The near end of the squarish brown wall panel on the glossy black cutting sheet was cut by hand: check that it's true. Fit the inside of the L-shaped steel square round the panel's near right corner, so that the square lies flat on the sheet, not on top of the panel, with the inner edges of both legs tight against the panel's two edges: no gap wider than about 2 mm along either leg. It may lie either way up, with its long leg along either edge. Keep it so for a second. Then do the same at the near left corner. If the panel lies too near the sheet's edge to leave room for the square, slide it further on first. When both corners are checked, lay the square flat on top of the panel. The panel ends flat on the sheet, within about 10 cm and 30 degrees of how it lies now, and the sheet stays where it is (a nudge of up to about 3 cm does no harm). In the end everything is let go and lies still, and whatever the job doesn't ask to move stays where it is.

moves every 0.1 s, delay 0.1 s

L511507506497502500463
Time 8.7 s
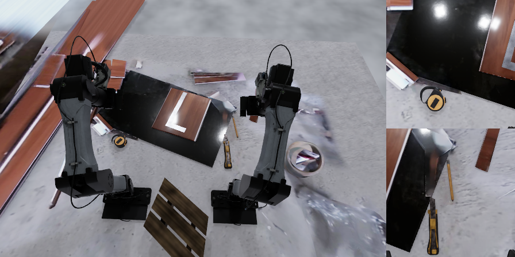C561 R561656361500590544600501497092 L426653369503587549600500494092

L521513512495503500463
L529521517492504500484
L529525519491503501500
L527524518492501501500
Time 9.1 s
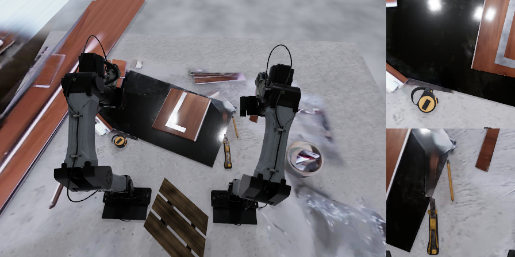C561 R561656361500590544600501497092 L435659373506591541599499487056

L526524518493501501500
L526525517493501501500
L526525517493502502500
L527527517492502502500
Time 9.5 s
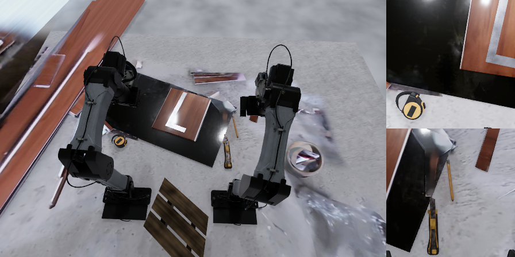C561 R561656361500590544600501497092 L445667378506595531598499482056

L527528517493502502500
L526526518494502502500
L526525517494503502500
L526526518494503502500
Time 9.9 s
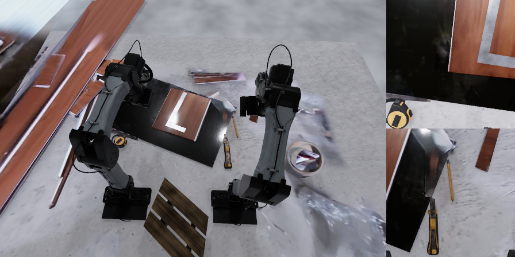C561 R561656361500590544600501497092 L454679382505598520597500478056

L526523520495503501500
L527521522496503501500
L528520522497503501500
L528520522497504501500
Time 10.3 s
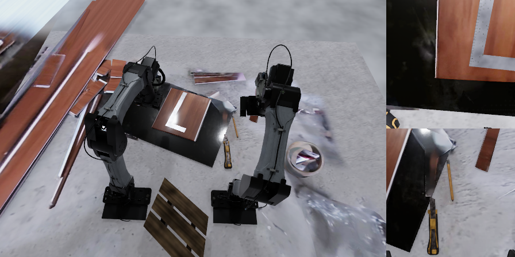C561 R561656361500590544600501497092 L461690386503600509596500473056

L526521521497504501500
L524520519497503501500
L521517517498503501500
L519513514499503500500
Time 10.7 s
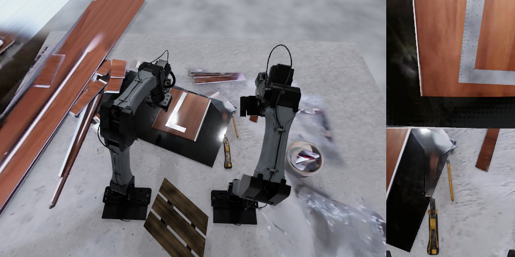C561 R561656361500590544600501497092 L468699390501600502595500468056

L514507512
L511505510500501500500
L511504510
L510505509500502500500
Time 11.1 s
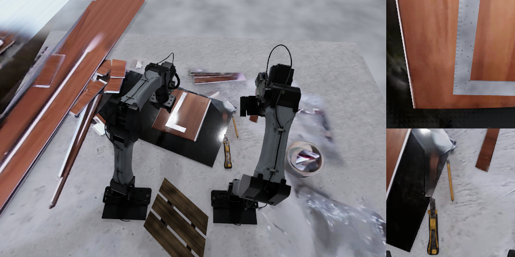C561 R561656361500590544600501497092 L471703392500600499594500467056

L509505507
L509504507
L509504507501502499500
L509504507500502500500
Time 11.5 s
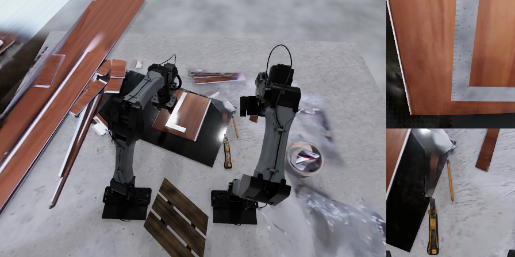C561 R561656361500590544600501497092 L472706392499600497594500466056

L509504508
L508501507
L507497506
L506496506
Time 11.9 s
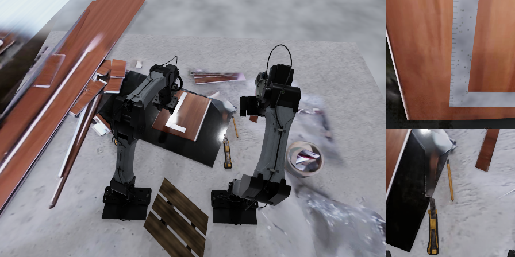C561 R561656361500590544600501497092 L473708393498600496594500466056

L506496506
L506495506
L506496506
L506496506
L506496506
L506496505
L506496506
L506496505
L506496506
L506496505
L506496505
L506496505
L506496505
L506496505
L505497505
L503499503
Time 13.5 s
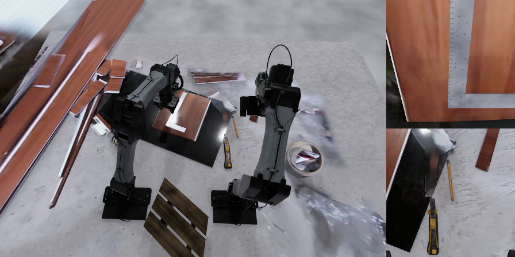C561 R561656361500590544600501497092 L474707394499600498594500465056

hold
hold
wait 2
L507510509
L514520518
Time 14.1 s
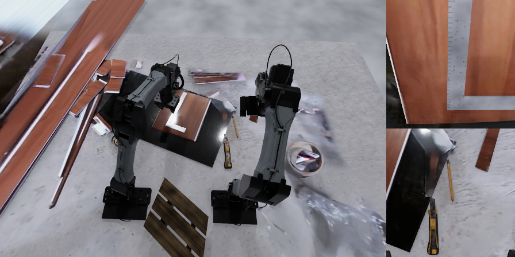C561 R561656361500590544600501497092 L475707395499600498594500465056

L514522517
L512526513
L509523511
L508520511
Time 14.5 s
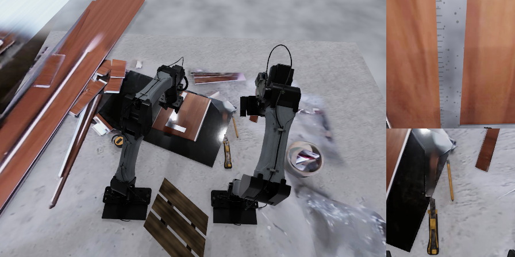C561 R561656361500590544600501497092 L479716400499600497593500463056

L505514507
L502512503
L500511501
L498513497
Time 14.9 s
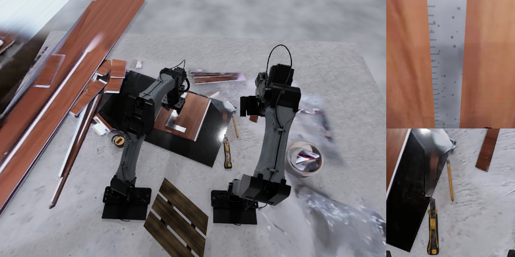C561 R561656361500590544600501497092 L481720403500600499593500464056

L496512491
L496510492
L497508495
L498508495
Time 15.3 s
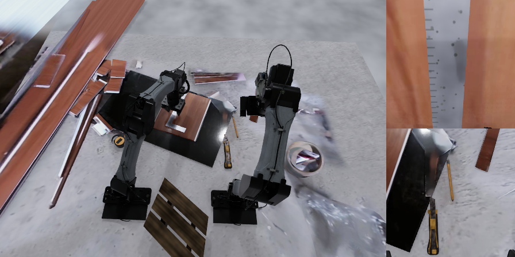C561 R561656361500590544600501497092 L480724402499600498593500464056

L497510494
L497511494
L497508494
L497507494
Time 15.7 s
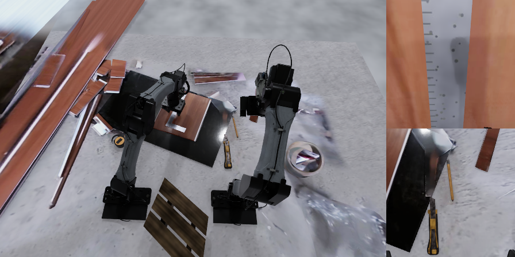C561 R561656361500590544600501497092 L480725402499600499593500464056

L497507494
L497507494
L497507494
L497507494
L497507494
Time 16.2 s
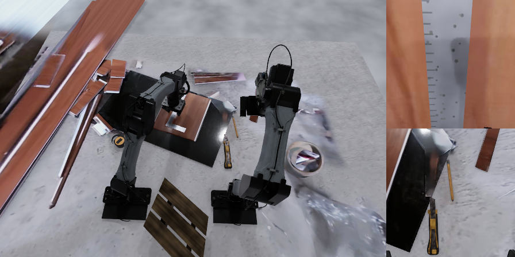C561 R561656361500590544600501497092 L480725402499600499593500464056

L497507494
L497507494498499500460
L497507494498499500460
L496508492497499501465
L496507492497499501478
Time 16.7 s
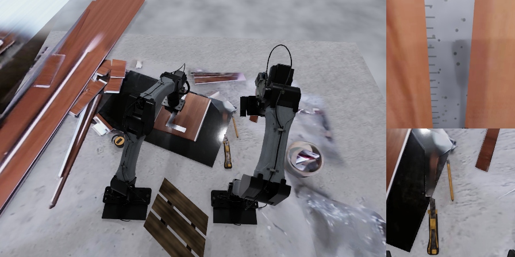C561 R561656361500590544600501497092 L481725403499600500593501464022

L496507492497499501478
L496507492497499501478
L496507492497499501490
L496507492497499501490
L496490492497499501490
L496473492497499501490
L503463483498491500490
L512458480502484498490
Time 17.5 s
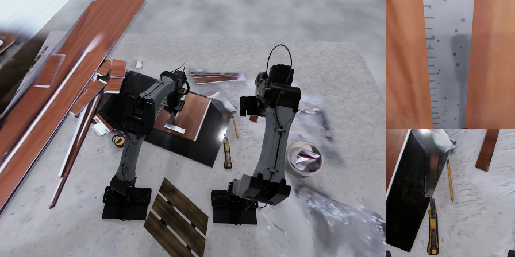C561 R561656361500590544600501497092 L479722399497600494594501465022

L519460473505473498490
L520459466506466498490
L518466463505460498490
L515474463503456498490
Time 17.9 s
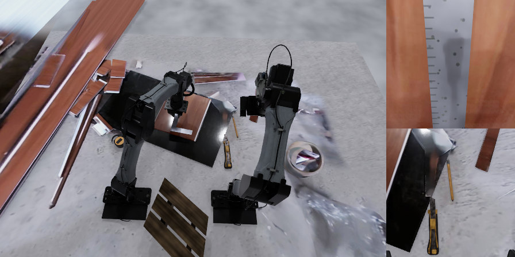C561 R561656361500590544600501497092 L486714388497600496599503490022

L515480463503454498490
L515482463503454498490
L516482462503454498490
L516483463503453498490
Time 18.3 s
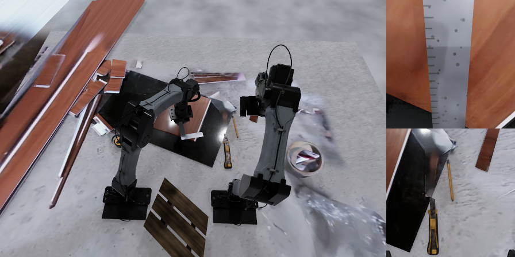C561 R561656361500590544600501497092 L491712376496600496595505531022

L516485462503453497490
L516487462503452497490
L516490461502452497490
L516492462502452497490
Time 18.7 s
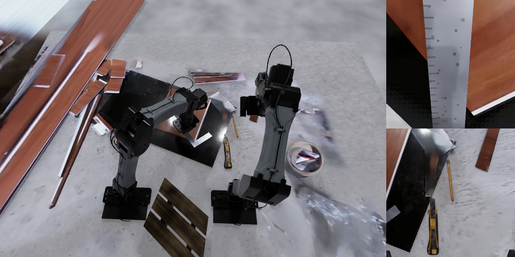C561 R561656361500590544600501497092 L497711363496600497574505567022

L512499467502460498490
L509504472501468498490
L504501484501479498490
L500496492501487498490
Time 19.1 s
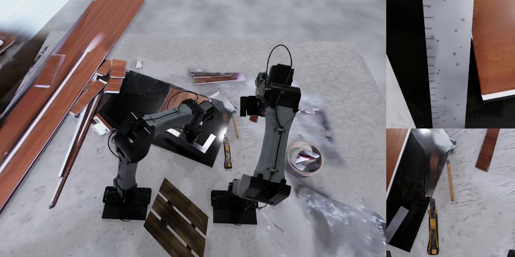C561 R561656361500590544600501497092 L501715354496600497549505587022

L499491497502492497490
L498491498501495497490
L498491497501497497490
L498490498501498497490
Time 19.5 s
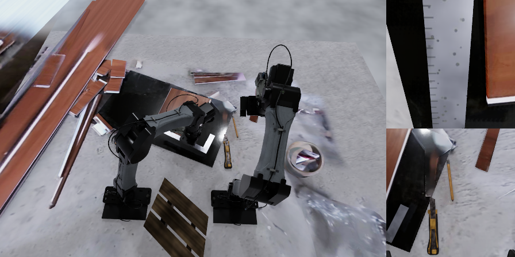C561 R561656361500590544600501497092 L501715354496600497544504590022

L498490498501499497490
L498490498501499497490
L498490498501499497490
L498490498501499497490
L498490498501499497490
L498490498501499497490
L499491498
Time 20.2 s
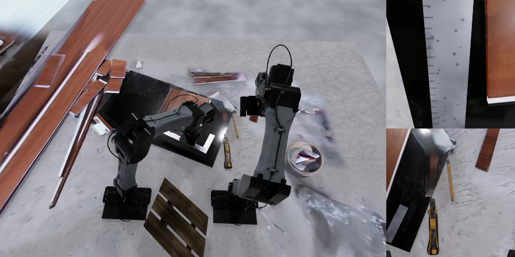C561 R561656361500590544600501497092 L501714354497600498544503590022

L499495499
hold
L498502499
L498501499
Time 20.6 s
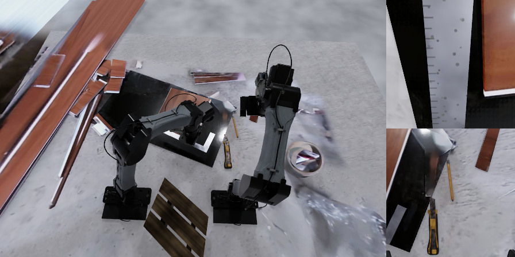C561 R561656361500590544600501497092 L501712354499600499544502590022

L499501500
hold
hold
L493510506500497500490
L486519511500495500490
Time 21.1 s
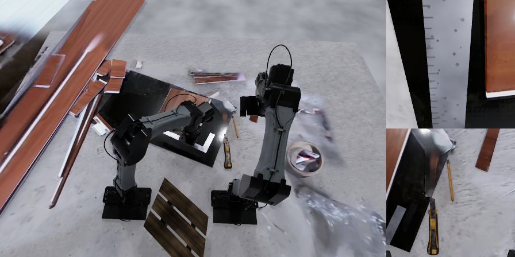C561 R561656361500590544600501497092 L501713354499600499544501590022

L485517509499495501490
L486518509499496501490
L491519507500497501490
L490521506
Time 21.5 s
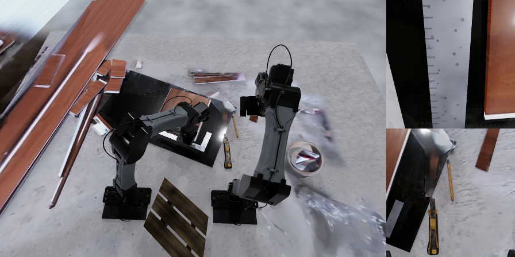C561 R561656361500590544600501497092 L498719356501600500539500592022

L491517504499498502490
L493517503
L494518501498499502490
L494518501498500503490
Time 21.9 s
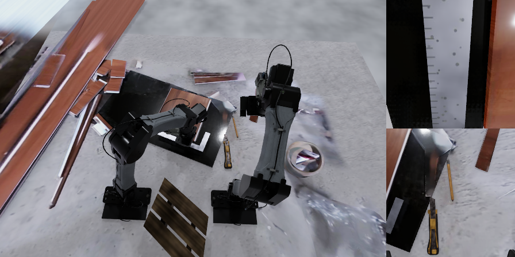C561 R561656361500590544600501497092 L497722357502600500538499592022

L495518501498500503490
L495519501498500503490
L494520500497500504490
L494521500497500504490
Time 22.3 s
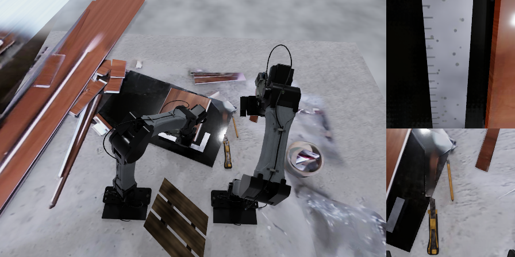C561 R561656361500590544600501497092 L497724357502600501538499592022

L494518500497500503490
L494515500497500503490
L494512500498500503490
L495511500498500503490
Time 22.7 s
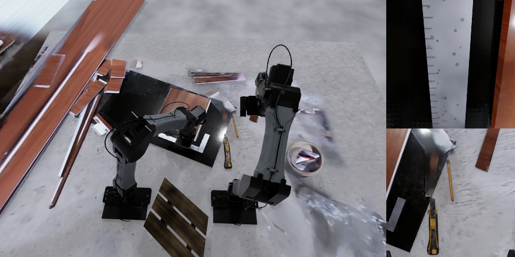C561 R561656361500590544600501497092 L497725357502600500538499593023

L495511500498500503490
L495511500498500503490
L495511500498500503490
L495511500498500503490
L495511500498500503490
L495511500498500503490
L495509500498500503490
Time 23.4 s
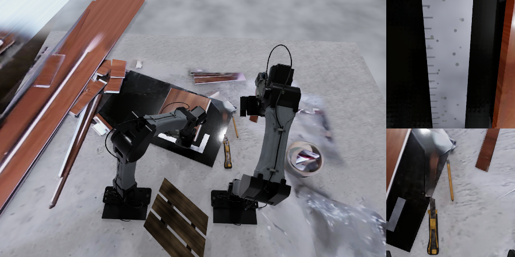C561 R561656361500590544600501497092 L497727357501600500538500593023

L496506501
L497505501
L497505501
L497504501
L497504501
L497504501
L497505501
L497505501
L497504501
L497504501
L497504501
L497504502
L497504502
L498504502
L494503503
L489503505
L486502506
L484501507
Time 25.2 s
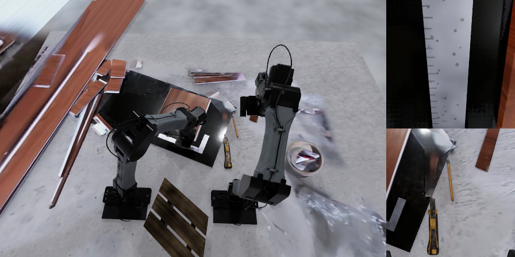C561 R561656361500590544600501497092 L496727357501600498538501592023

L482501507
L482501506501499503490
L481500506501499503490
L479500506501498504490
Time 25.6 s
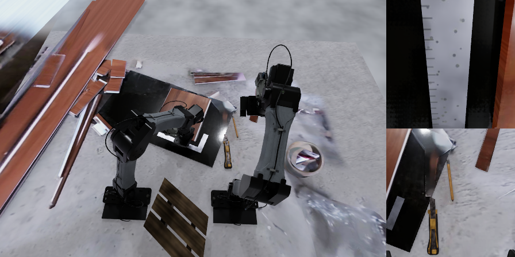C561 R561656361500590544600501497092 L495727358503600497539502592023

L481500505502498504490
L483500504502498504490
L485500503502498505490
L486500502502498505490
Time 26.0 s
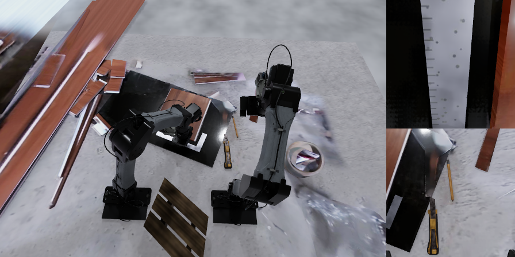C561 R561656361500590544600501497092 L494727359504600497539502592023

L486500502502498505490
L486500502502498505490
L486500502502499505490
L486500502502499505490
L487500502502498504490
L488500502502498504490
L488500501502498504490
